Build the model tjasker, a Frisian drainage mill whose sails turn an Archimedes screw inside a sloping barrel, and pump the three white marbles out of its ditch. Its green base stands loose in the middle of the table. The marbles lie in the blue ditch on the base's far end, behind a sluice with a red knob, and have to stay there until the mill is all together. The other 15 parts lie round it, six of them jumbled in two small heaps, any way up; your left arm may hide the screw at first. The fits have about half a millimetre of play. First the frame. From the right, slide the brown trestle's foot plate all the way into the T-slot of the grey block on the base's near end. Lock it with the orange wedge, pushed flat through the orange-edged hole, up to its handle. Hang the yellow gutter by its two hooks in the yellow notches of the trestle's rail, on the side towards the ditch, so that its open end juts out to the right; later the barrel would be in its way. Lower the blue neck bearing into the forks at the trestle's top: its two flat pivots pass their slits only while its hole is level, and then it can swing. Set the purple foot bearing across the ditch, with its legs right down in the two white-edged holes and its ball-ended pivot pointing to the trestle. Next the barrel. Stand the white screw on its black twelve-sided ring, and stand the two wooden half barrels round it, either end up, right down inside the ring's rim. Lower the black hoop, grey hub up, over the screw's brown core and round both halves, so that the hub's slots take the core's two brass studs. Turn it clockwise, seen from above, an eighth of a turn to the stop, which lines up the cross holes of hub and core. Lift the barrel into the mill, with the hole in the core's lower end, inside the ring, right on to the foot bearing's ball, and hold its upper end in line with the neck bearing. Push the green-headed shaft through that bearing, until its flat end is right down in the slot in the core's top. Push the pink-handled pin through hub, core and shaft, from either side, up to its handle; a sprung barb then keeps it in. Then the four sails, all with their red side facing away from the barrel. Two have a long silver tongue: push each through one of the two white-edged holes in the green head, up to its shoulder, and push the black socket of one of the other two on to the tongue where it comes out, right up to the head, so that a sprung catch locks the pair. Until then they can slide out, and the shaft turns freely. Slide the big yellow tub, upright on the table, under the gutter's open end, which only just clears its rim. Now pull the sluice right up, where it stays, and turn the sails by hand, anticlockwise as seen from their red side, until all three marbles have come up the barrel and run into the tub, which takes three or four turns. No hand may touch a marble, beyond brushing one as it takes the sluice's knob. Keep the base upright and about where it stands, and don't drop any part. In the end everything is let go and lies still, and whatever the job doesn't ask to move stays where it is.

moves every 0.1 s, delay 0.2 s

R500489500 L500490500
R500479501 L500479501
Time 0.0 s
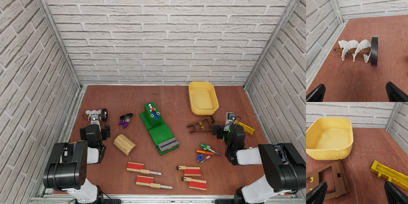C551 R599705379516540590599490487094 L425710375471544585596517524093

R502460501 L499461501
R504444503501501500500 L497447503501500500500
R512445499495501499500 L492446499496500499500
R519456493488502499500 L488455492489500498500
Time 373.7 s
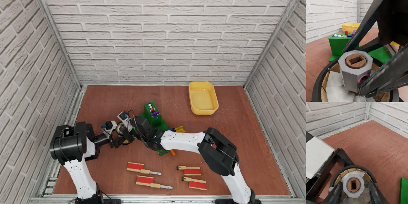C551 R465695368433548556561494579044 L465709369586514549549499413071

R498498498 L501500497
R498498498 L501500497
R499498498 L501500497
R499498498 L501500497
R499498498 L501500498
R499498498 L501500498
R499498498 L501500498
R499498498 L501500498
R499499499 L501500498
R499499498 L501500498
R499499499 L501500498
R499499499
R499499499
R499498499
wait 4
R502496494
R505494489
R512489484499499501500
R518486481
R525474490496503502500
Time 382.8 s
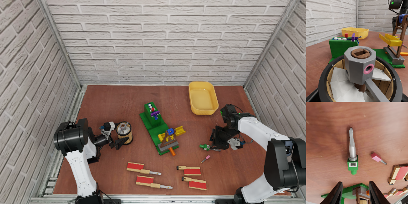C551 R578711352468595505480498402044 L465710369588507547548498412088

hold
hold
hold
hold
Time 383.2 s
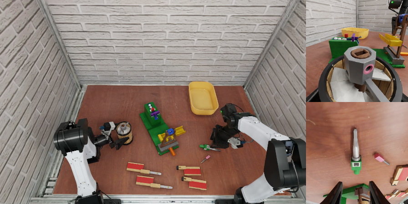C551 R578711353470595506479500402044 L465710369588507547548498412088

hold
R496509500500499501500 L501500499
R493519500 L501500498
R493519499 L501500498
R493525496 L501500497500501500500
R492527496497498501500 L502501497
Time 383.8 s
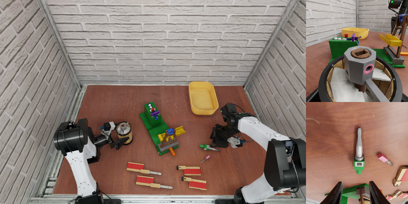C551 R578711354470595509479502402044 L465710369588507547548498412088

R491529495496498500500 L502501496
R492524494496498500500 L502501496
R493521494497498500500 L502501496
R495520494497499500500 L502501496
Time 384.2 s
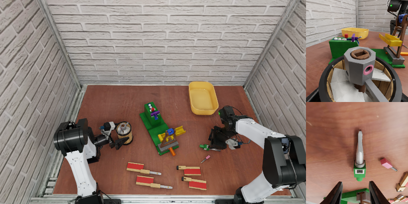C551 R577716354469595509479502402044 L465710369588506547548499412088

R496521492496499500500 L502501496
R496522492496499500500 L502501496
R496522491496498500500 L502501497
R496521491496498500500 L501501498
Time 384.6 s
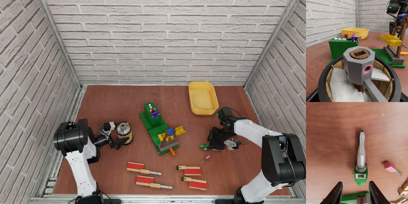C551 R577718355469595510479503402045 L465710369588507547548499412088

R496519491496498500500
R496518491496498500500
R496516491496498500500
R496515490496498500500
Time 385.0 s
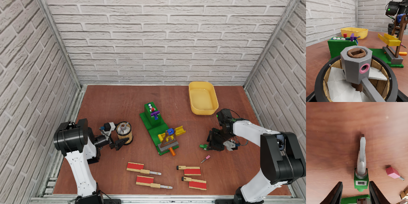C551 R577721355469595510479503402045 L465710368588507547547499412088

R496513489495498500500
R496513489495498500500
R496513489495498500500
R496513489495498500500
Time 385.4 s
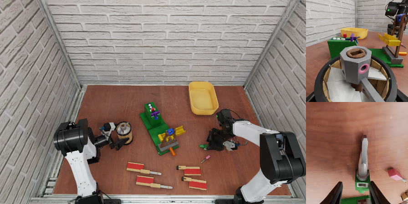C551 R576722356469595510479504402045 L465710368588506547547499412088

R497511490496499500500
R498506494
R499502498
hold
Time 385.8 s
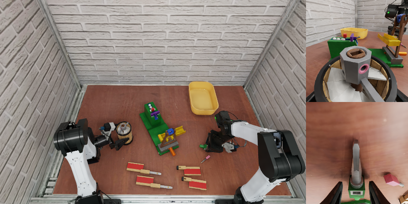C551 R576724353469595507480501402045 L465710368588506547547499412088

hold
hold
hold
R499500499499500500460 L500500500499501500460
R500500499499500500460 L500500500499501500460
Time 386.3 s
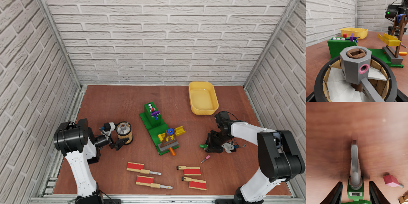C551 R576725353469595507480501402045 L465710368588506547547499412088

R500500499500500500475 L500500501499500500460
R500500500500500500479 L500500501499500500460
R500500500500500500479 L500500501499500500460
R500500500500500500479
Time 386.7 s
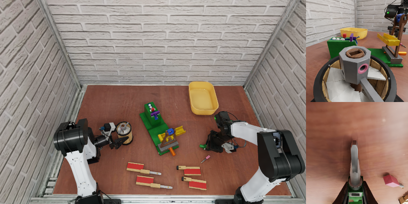C551 R576725353469595507480501402022 L465710368588506546547499411071

hold
hold
hold
hold
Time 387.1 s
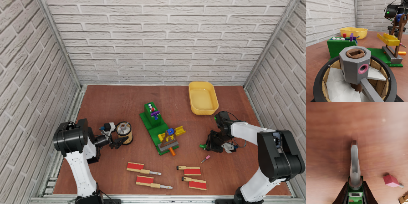C551 R576725353469595507480501402022 L465710368588507546546499411071

R502493502500498500490
R504486503500496499490
R508483509500489498490
R511482516501483497490
R514487518501478496490
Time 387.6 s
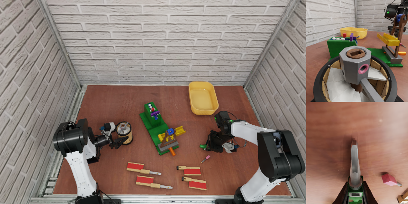C551 R576724353470595505482500402022 L465710368588507546546499411071

R517492514500475496490
R519495511499474496490
R520495511499473496490
R520495511499472496490
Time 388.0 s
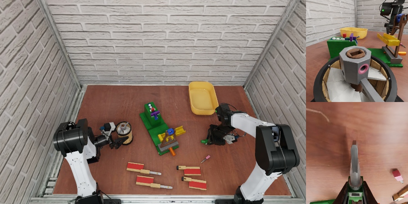C551 R578720360471596501501501400022 L465710368588507546546499411071

R521495511499472497490
R521496509499472497490
R522496508499472498490
R522497507499472499490
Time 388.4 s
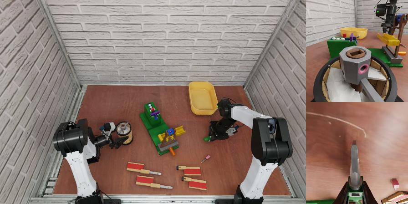C551 R582720365473596493525500403022 L465710368588507546546499411071

R522496507499472500490
R522497507498472501490
R521497505498474501490
R517497502498479501490
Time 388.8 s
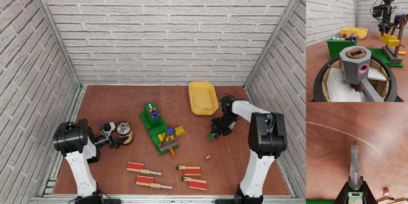C551 R587721369475596486548500412022 L465710368588507546546499411071

R515498499498482501490
R513499499498485501490
R514501501499486501490
R512500500499489500490
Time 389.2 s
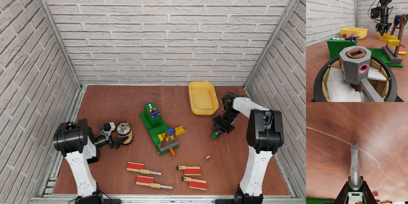C551 R591721371477595480564500423022 L465710368588507546546499411071

R511501500499491500490
R510501501499493500490
R510501501499494500490
R509499501500496500490
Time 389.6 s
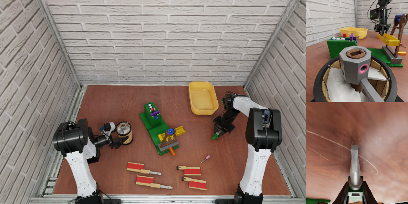C551 R592723371478595477571500430022 L465710368588507546546499411071

R508497500
R507496500
R507496500
R507496500
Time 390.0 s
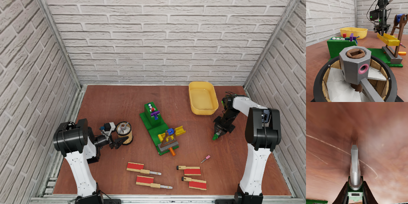C551 R593724372478595477574500432022 L465710368588507546546499411071

R506496500
R503496501
R501497501
hold
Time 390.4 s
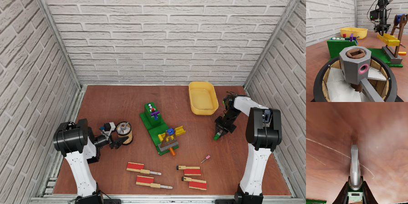C551 R595723372478595476574500433022 L465710368588507546546499411071

hold
R499501501
R499502502500501500490
R499504502
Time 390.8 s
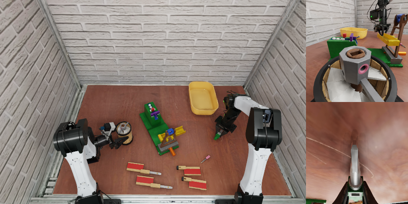C551 R595723372479595476574500433022 L465710368588507546546499411071

R499506502
R499508501
R499510501
R499512501
R499513501
R499514500
R499514500
R498513499
R499512499
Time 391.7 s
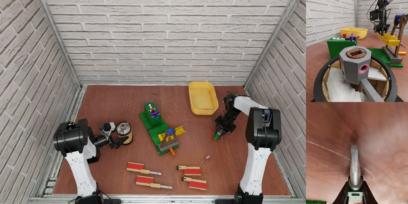C551 R595724372479595477574500433022 L465710368588507546546499411071

R499510498
R498510498
R498510498
R498510498
R500500500500500500490
hold
R500499500
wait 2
R500498500500500500523
R500498500500500500523
R500498500500500500520
